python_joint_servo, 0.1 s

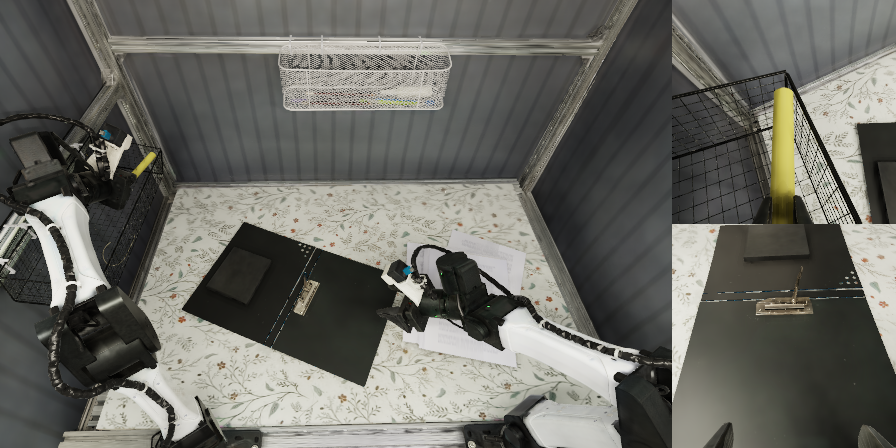R joints 30 72 35 -1 -27 -20, 259 -63 142, 37 75 -55, 89 -45 0, 68. L joints 33 104 111 -49 34 44, 457 482 330, 82 -14 -56, -33 -91 -26, 13. Camera -120 61 880, 63 -2 -78, -2 -100 0
right.servo_j([0.519, 1.264, 0.617, -0.024, -0.464, -0.347])
right.gripper.move(0.068)
left.servo_j([0.567, 1.819, 1.942, -0.852, 0.592, 0.770])
left.gripper.move(0.013)

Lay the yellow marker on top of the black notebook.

left.servo_j([0.548, 1.674, 1.877, -0.754, 0.591, 0.647])
left.gripper.move(0.000)
